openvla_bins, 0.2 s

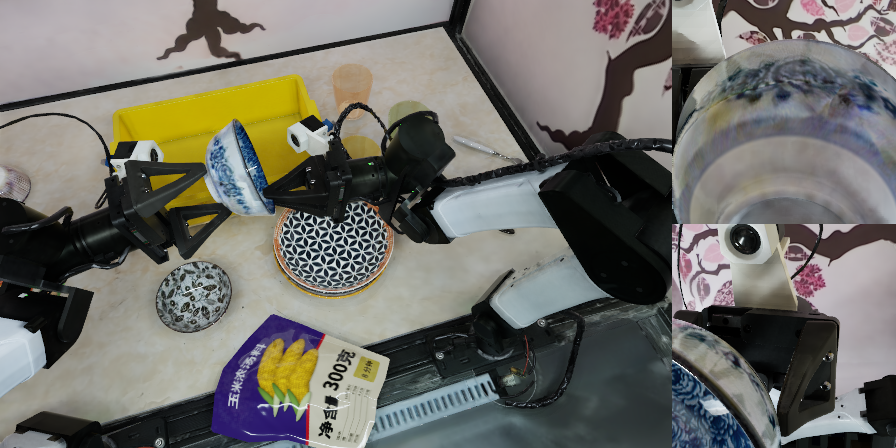R -78 -39 562, -96 17 -23, -10 55 83, 4. L -149 -34 506, 92 -39 9, -12 -49 -87, 75. Camera 711, 0 -50 -87

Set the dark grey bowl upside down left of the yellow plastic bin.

128 128 128 128 128 128 0 131 127 129 129 129 129 210
